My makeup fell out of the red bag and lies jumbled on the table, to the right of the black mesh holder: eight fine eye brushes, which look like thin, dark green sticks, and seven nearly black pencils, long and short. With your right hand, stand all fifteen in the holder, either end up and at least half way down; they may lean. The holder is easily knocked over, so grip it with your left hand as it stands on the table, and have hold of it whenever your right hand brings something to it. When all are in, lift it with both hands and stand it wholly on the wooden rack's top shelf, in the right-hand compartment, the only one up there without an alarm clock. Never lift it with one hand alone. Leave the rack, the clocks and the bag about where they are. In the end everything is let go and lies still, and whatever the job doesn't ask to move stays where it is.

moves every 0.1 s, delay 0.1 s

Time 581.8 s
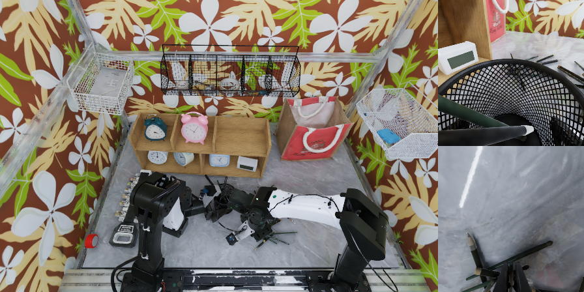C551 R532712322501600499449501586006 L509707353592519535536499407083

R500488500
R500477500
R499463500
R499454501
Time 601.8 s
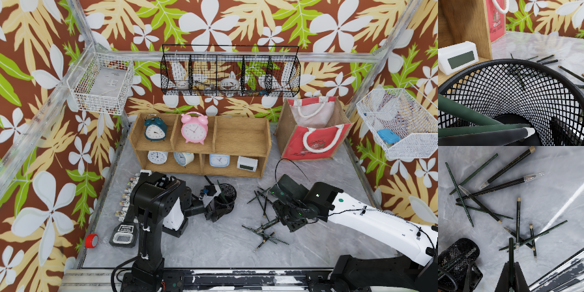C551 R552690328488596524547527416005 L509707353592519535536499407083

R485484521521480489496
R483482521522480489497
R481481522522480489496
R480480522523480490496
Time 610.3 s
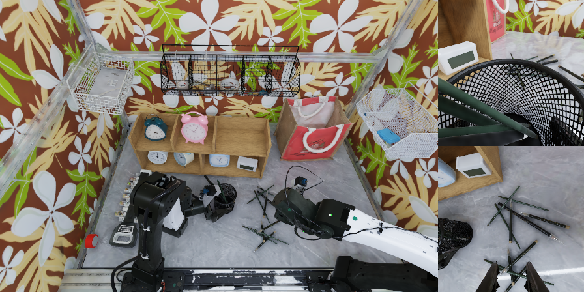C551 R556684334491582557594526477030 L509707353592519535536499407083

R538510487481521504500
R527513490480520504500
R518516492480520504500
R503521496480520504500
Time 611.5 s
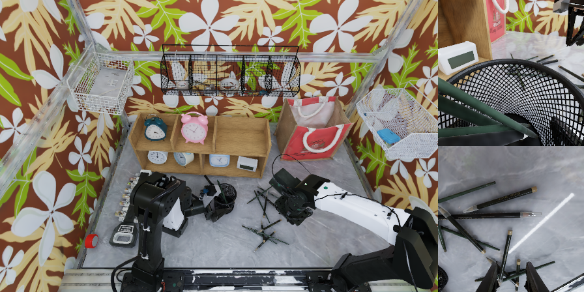C551 R561702334502599512564508424030 L509707353592519535536499407083

R498506501494509501500
R499505501495508501500
R499505501495507500500
R499506501494508500500
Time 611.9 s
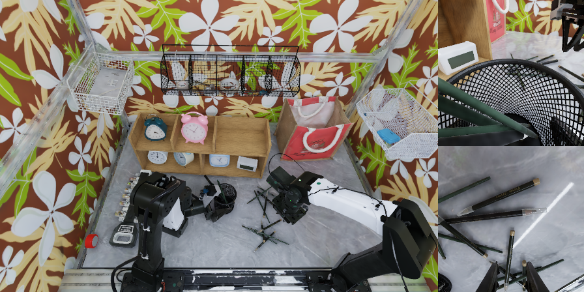C551 R559705334500600506558505419030 L509707353592519535536499407083

R499507502494508500500
R500506502494507500500
R501503500496505499500
R503500500497504499500
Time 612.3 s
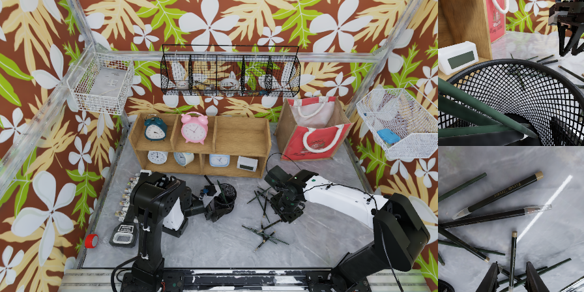C551 R558707335499600502554502416030 L509707353592519535536499407083

R504499499498503499500
R504499499498503498500
R504499499498503498500
R504499499498502498500
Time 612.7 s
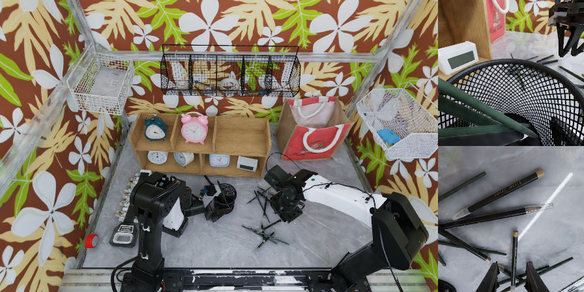C551 R558707335499600501553502415030 L509707353592519535536499407083

R505500497498502498500
R504501497
R503501497
R502501499
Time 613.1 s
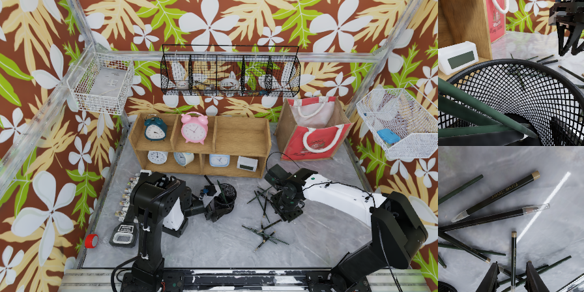C551 R558707335500600500551500414030 L509707353592519535536499407083

hold
hold
hold
R501503500500500500495
R501506499500500499495
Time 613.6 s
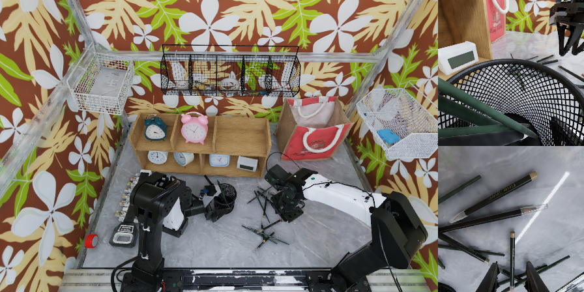C551 R559707335500600499551499414029 L509707353592519535536499407083

R502509499
R502512498
R502513498
R502513499
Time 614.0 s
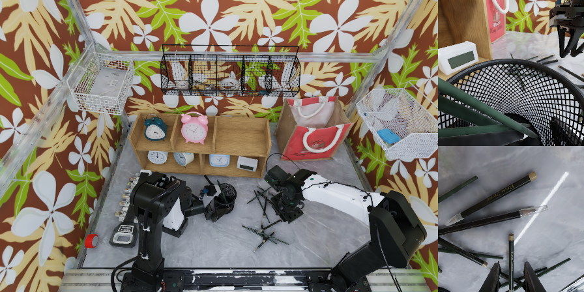C551 R559709335501600499551498414026 L509707353592519535536499407083

R501511500
R501511500
R501512500
R501513500
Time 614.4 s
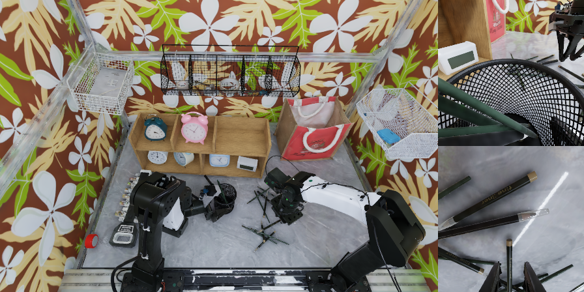C551 R559711334501600498551498414026 L509707353592519535536499407083

R501513501
R500512501
R500513501
R501513501
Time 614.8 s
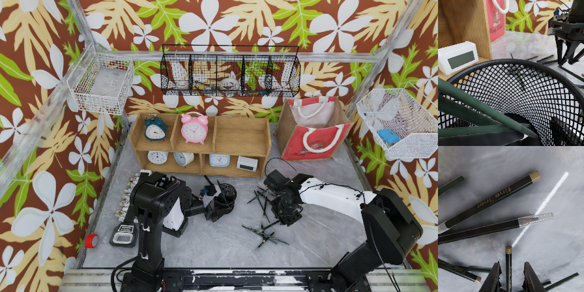C551 R559714334501600498551498414026 L509707353592519535536499407083

R501513501
R501511501
R500511501
R501512501
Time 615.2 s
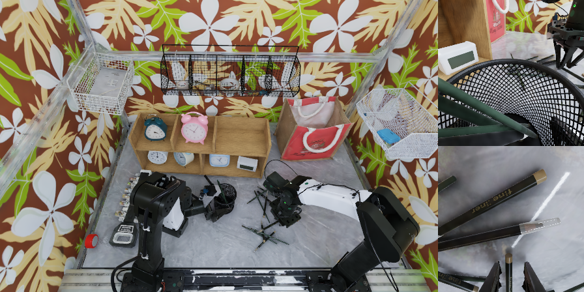C551 R559717334501600498551498414026 L509707353592519535536499407083

R501513500
R501513500
R500500500500500500500
R500500500
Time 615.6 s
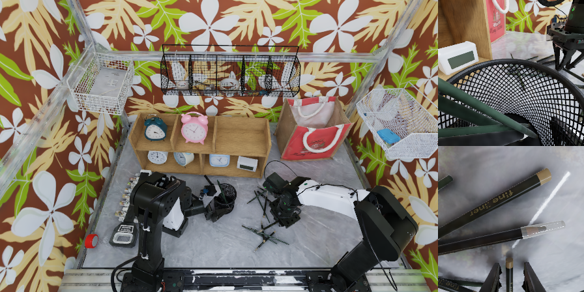C551 R559718334501600499551498414025 L509707353592519535536499407083

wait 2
R499500501501500500484
R499501501500500500484
R500501501500500500491
hold
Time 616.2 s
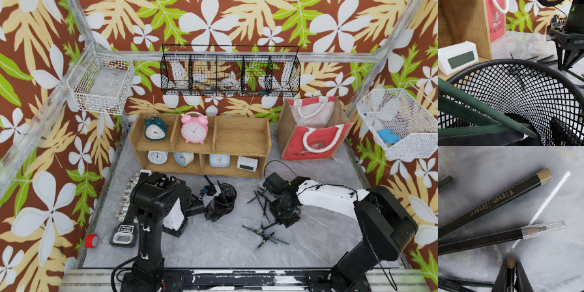C551 R559718334501600499551498414009 L509707353592519535536499407083

hold
hold
R500500500500500500493
R500500500500500500493
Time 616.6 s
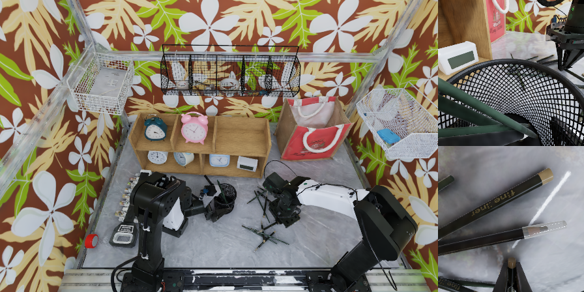C551 R559718335501600499551499414007 L509707353592519535536499407083

R500489500500500500495
R500478500500500500495
R500465500500500500495
R500455499
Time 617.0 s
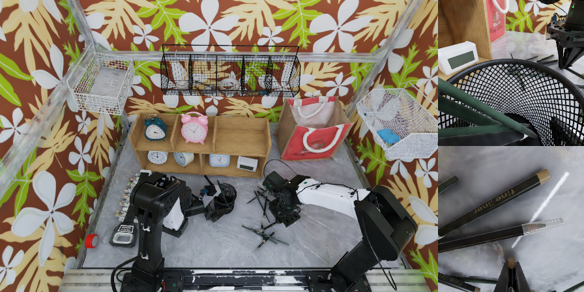C551 R559716335501600498551498414006 L509707353592519535536499407083

R502456497
R503461495
R505476493
R504486493
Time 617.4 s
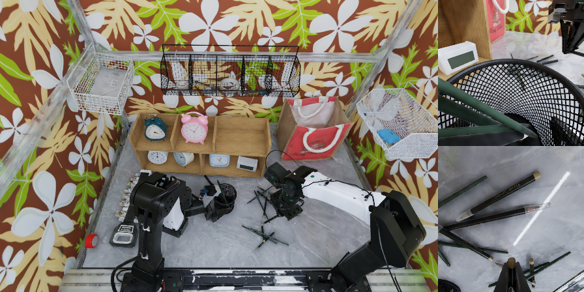C551 R558705336500600499551499414006 L509707353592519535536499407083

R504491494
R502491497
R500491498
R500491499
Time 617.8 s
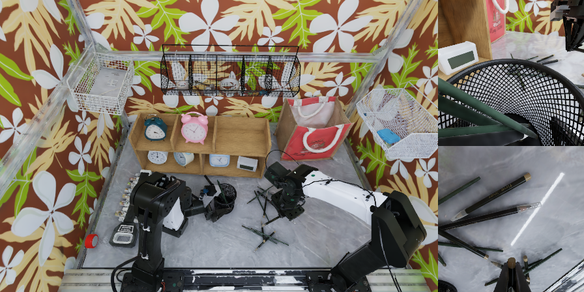C551 R559704335502600497551496414006 L509707353592519535536499407083

R499492500
R499495501
R499498501
hold
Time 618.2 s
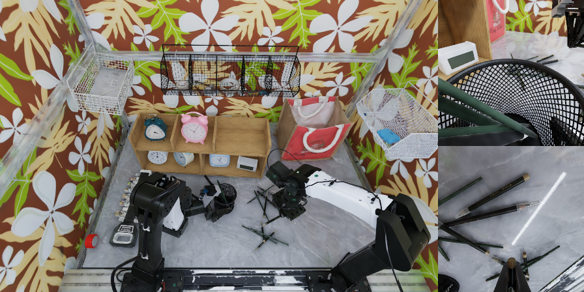C551 R559702335501600498551498414006 L509707353592519535536499407083

hold
R496496502504497500495
R492492503508493499495
R487486506514489498495
R483482509518485497495
R482480513521484496495
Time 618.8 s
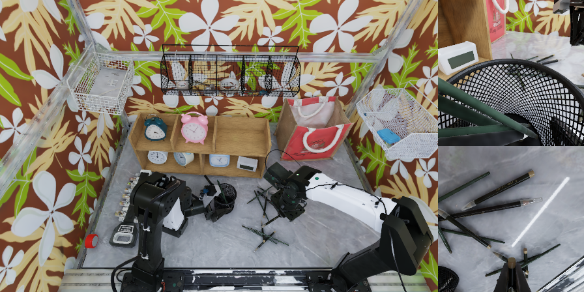C551 R557699334501600505556503417006 L509707353592519535536499407083

R482480515522483496495
R482479516523482495495
R481478517524482495495
R480477518525482495495
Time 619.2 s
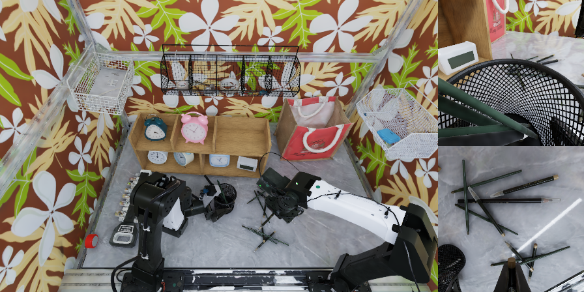C551 R551694335502597524570515430006 L509707353592519535536499407083

R480476518525482495495
R479476519525482496495
R479475519525482496495
R478475518525482496495
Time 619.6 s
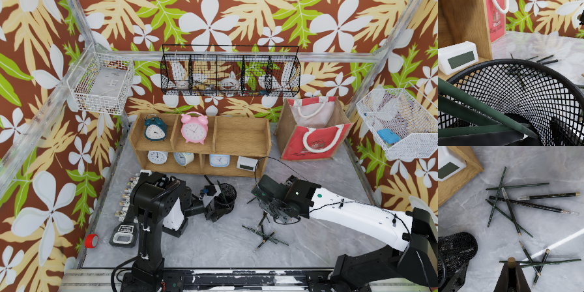C551 R546688338500590543582525448006 L509707353592519535536499407083

R478475517525482495495
R479477516525482495495
R479478515525482494495
R479478515525482494495
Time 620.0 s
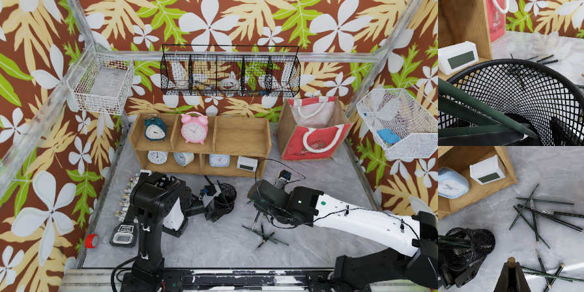C551 R539680341492579560590532470006 L509707353592519535536499407083

R477476515526481495495
R477475515526481495495
R476473514526482496495
R474471514526482496495
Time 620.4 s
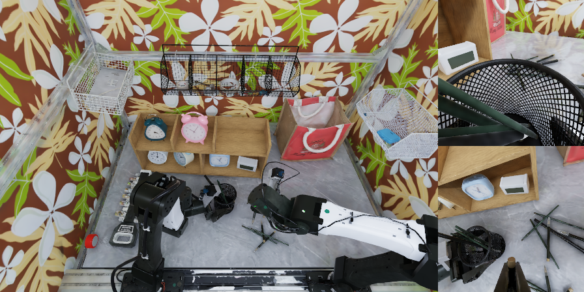C551 R534675343483566573595531494006 L509707353592519535536499407083

R473471513526482497495
R473471512526481497495
R472469511526481498495
R471467510527481498495
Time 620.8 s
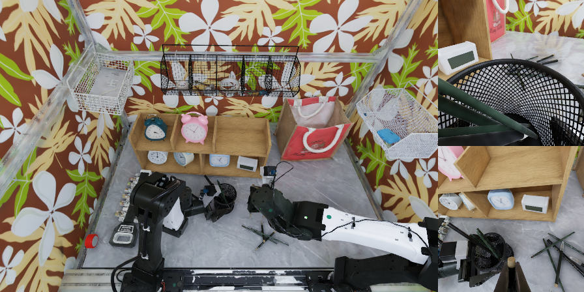C551 R528670346472551581595525517006 L509707353592519535536499407083

R470466509527481499495
R469467509526480499495
R467467510525479500495
R461473515524480501495
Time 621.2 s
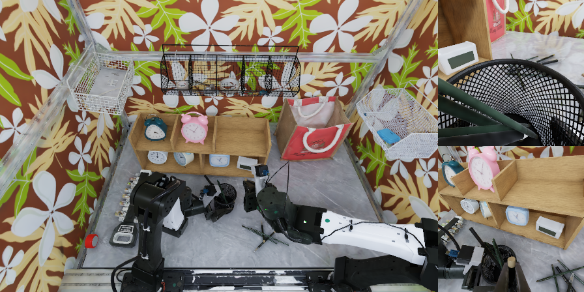C551 R521663348459535584591514539006 L509707353592519535536499407083

R455481519523481500495
R462491514517485500495
R463497513516486501495
R462495515516487504495
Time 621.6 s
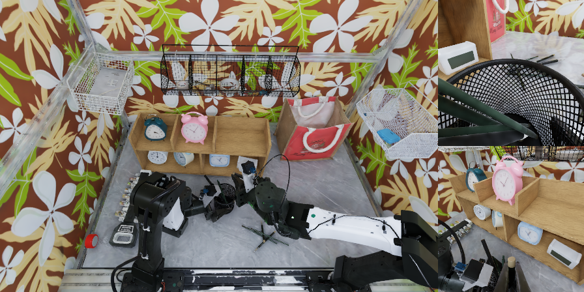C551 R512662354448525582585503553006 L509707353592519535536499407083

R468508513514490504495
R476519507511492504495
R487521499509494506495
R495525496508495507495
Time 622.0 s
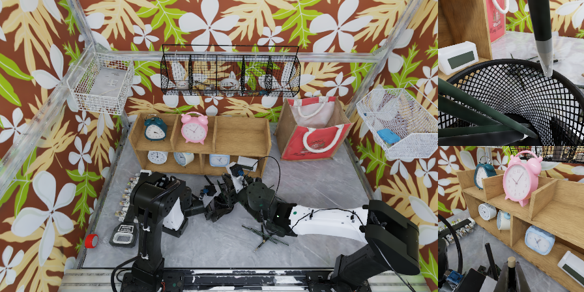C551 R504670357442520579581497559006 L509707353592519535536499407083

R497520496507496506495
R497515496506497507495
R497508497506498507495
R498508496506498507495
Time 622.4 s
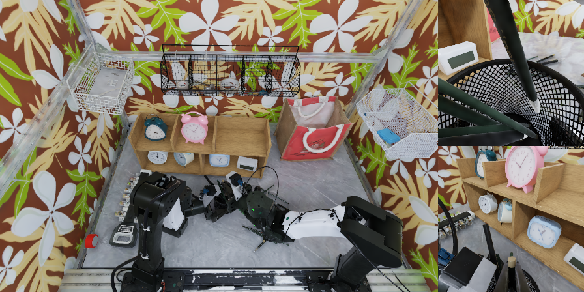C551 R505680356441519579580497560006 L509707353592519535536499407083

R499510497505498505495
R500507497504498504495
R499505497504498504495
R499504497504498504495
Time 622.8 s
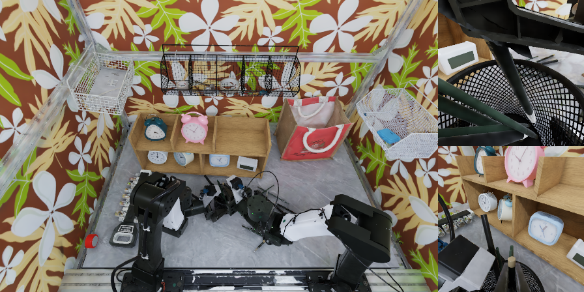C551 R505684356441517579580498560006 L509707353592519535536499407083

R500507497504498503495
R500509496503498503495
R500508496503498503495
R500505496503498503495
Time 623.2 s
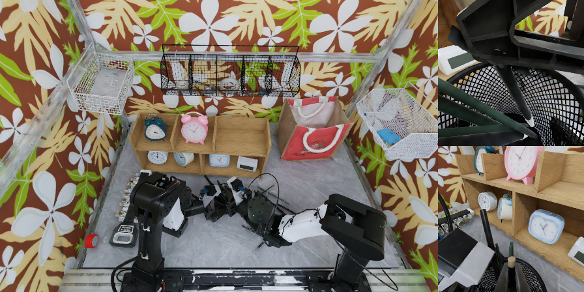C551 R505686356441516579580498560006 L509707353592519535536499407083

R500502496503498503495
R499500497503498503495
R499500497503498503495
R499501497503498502495
